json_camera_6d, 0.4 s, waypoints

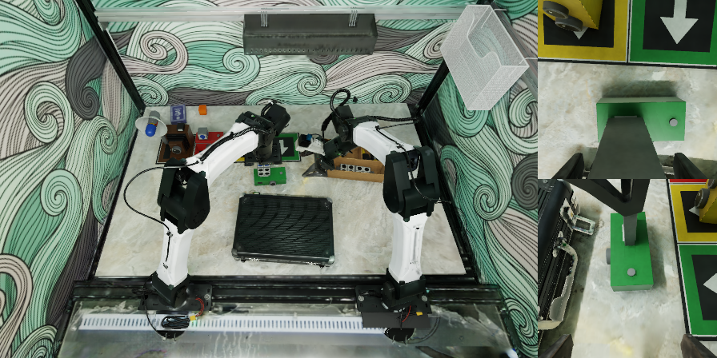R 120 -51 961, -71 39 58, -3 -85 53, 75. L -16 -60 936, 1 24 97, 100 -5 0, 63. Camera 888, -2 -52 -85
{"right": {"position": [0.120, -0.051, 0.961], "rotation": [-0.701, -0.360, -0.615, -0.033, -0.846, 0.533], "gripper": 0.075}, "left": {"position": [-0.016, -0.060, 0.936], "rotation": [-0.048, -0.969, 0.244, 0.999, -0.048, 0.004], "gripper": 0.063}}

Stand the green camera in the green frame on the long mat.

{"right": {"position": [0.120, -0.051, 0.961], "rotation": [-0.702, -0.360, -0.614, -0.033, -0.846, 0.533], "gripper": 0.076}, "left": {"position": [-0.027, -0.055, 0.900], "rotation": [-0.026, -0.953, 0.301, 0.999, -0.018, 0.031], "gripper": 0.064}}
